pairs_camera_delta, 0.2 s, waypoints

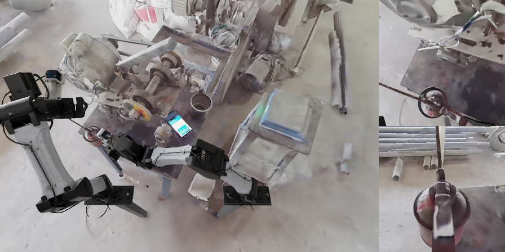R -359 62 893, -85 -30 44, 48 -78 40, 16. L -414 -71 730, 0 -18 98, 100 0 0, 95. Camera 978, 1 -48 -88

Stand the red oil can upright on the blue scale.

R: position x=+0 y=-1 z=+2 rotation rx=-0.1 ry=+0.4 rz=+0.4 grip=-16 | L: position x=+0 y=+0 z=+0 rotation rx=-0.1 ry=+0.1 rz=+0.0
